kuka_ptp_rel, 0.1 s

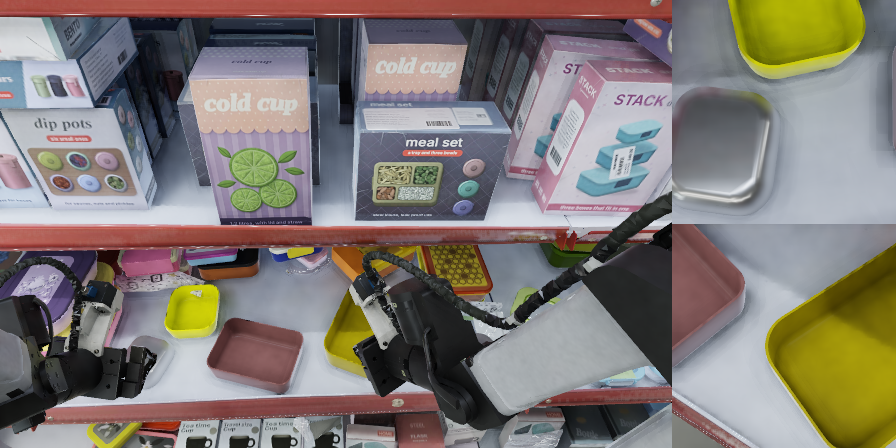R joints 30 86 14 28 -1 -2, 263 -74 196, 61 37 -70, 54 -84 1, 39. L joints 28 95 13 27 25 29, 269 293 162, 66 -13 -74, -16 -99 3, 88. Camera -84 -9 757, 73 -3 -68, -2 -100 1

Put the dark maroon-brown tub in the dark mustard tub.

R: PTP_REL {A1 1.25, A2 7.97, A3 3.02, A4 3.62, A5 -3.48, A6 -3.81}
R: GRIP(35.4)
L: PTP_REL {A1 1.94, A2 5.15, A3 2.76, A4 0.29, A5 1.08, A6 1.63}
L: GRIP(93.2)
